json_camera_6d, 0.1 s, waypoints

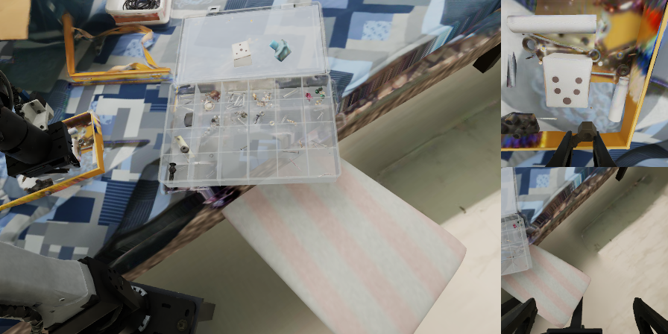R 330 -71 251, 18 -8 98, 97 16 -17, 93. L -338 -2 604, 8 33 94, 93 -37 5, 22. Camera 559, -10 -40 -91
{"right": {"position": [0.330, -0.071, 0.251], "rotation": [0.141, -0.985, -0.103, 0.973, 0.157, -0.169], "gripper": 0.093}, "left": {"position": [-0.338, -0.002, 0.604], "rotation": [-0.369, -0.867, 0.335, 0.926, -0.375, 0.049], "gripper": 0.022}}

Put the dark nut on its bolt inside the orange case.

{"right": {"position": [0.329, -0.071, 0.251], "rotation": [0.140, -0.985, -0.103, 0.973, 0.156, -0.169], "gripper": 0.093}, "left": {"position": [-0.336, 0.002, 0.618], "rotation": [-0.357, -0.867, 0.347, 0.930, -0.363, 0.051], "gripper": 0.018}}
